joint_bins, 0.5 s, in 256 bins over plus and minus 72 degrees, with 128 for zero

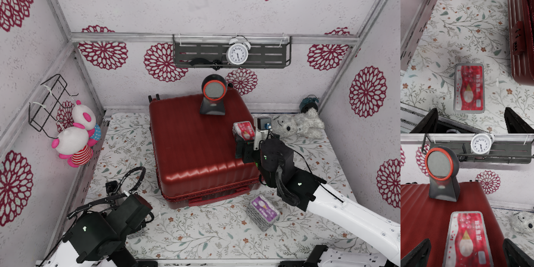R joints 45 71 59 -5 33 11, 336 -93 318, 96 18 -23, 18 -98 -2, 88. L joints -43 36 48 -83 -30 -55, 132 296 180, 56 18 -81, 30 -95 0, 79. Camera -121 77 879, 64 -2 -77, -1 -100 1

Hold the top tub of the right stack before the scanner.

128 128 128 128 128 128 242 128 128 128 128 128 128 220
